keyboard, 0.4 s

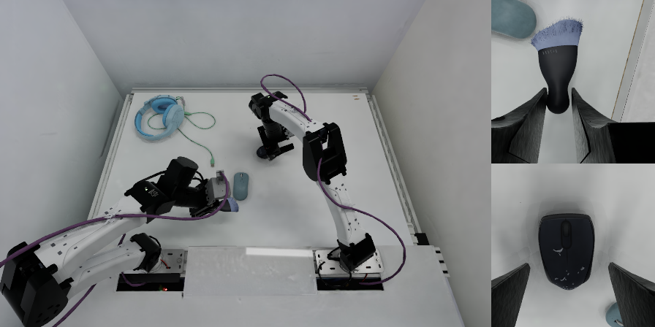R 91 822 526, 24 97 4, 25 -2 -97, 88. L -99 740 262, 69 71 15, 20 2 -98, 25. Camera 856, 0 87 49, 100 0 0

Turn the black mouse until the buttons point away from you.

L> x25
